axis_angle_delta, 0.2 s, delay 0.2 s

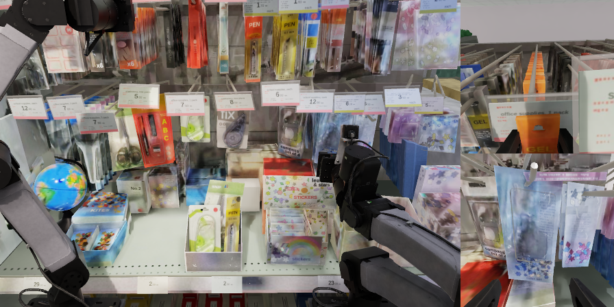R 254 -308 276, 98 -17 10, -17 -99 -1, 70. L 240 198 608, 100 -1 0, -1 -100 -1, 34. Camera -517 -37 609, 92 1 -39, 0 -100 -1

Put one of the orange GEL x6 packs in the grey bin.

right position: 0.0 0.0 0.0; gripper: 7.0
left position: -0.3 0.7 -0.1; rotation: 0.03 0.14 0.99 0.8; gripper: 0.0
